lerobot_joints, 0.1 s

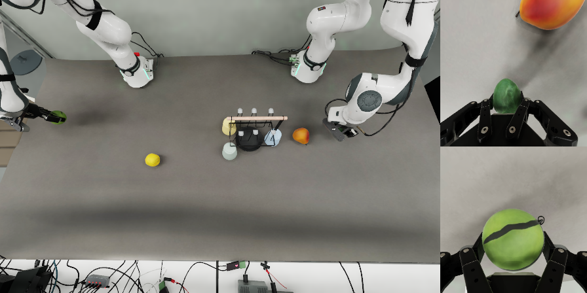R joints -21 18 -27 -126 3 125 -18, 312 -879 96, -27 16 -95, -50 -87 0, 75. L joints 4 7 2 -149 30 144 39, 392 614 66, -15 29 -95, -86 -51 -2, 59. Camera 797 35 936, -34 -4 -94, 0 100 -4
{"right_j1.pos": -20.9, "right_j2.pos": 17.7, "right_j3.pos": -26.7, "right_j4.pos": -125.7, "right_j5.pos": 2.6, "right_j6.pos": 125.0, "right_j7.pos": -18.2, "right_grip.pos": 85, "left_j1.pos": 3.9, "left_j2.pos": 6.8, "left_j3.pos": 2.2, "left_j4.pos": -148.5, "left_j5.pos": 30.2, "left_j6.pos": 144.3, "left_j7.pos": 39.2, "left_grip.pos": 67}

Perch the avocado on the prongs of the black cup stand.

{"right_j1.pos": -20.9, "right_j2.pos": 17.7, "right_j3.pos": -26.7, "right_j4.pos": -125.7, "right_j5.pos": 2.6, "right_j6.pos": 125.0, "right_j7.pos": -18.2, "right_grip.pos": 40, "left_j1.pos": 4.1, "left_j2.pos": 0.6, "left_j3.pos": 1.7, "left_j4.pos": -151.0, "left_j5.pos": 26.2, "left_j6.pos": 141.4, "left_j7.pos": 43.9, "left_grip.pos": 21}
